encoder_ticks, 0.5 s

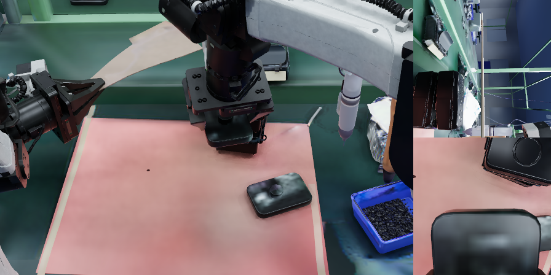R joints 45 110 104 -71 9 31, 313 17 169, 27 6 -96, 22 -97 0, 65. L joints 17 107 35 73 65 -90, 402 221 156, 66 -75 0, -1 -1 100, 3. Camera -249 1 704, 70 5 -71, 4 -100 -4
2559,3305,3237,1243,2146,2400,65,2238,3270,2442,2879,2790,1030,3

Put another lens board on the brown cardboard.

2483,3447,3464,1182,2105,2251,50,2229,3248,2357,2917,2958,1031,0
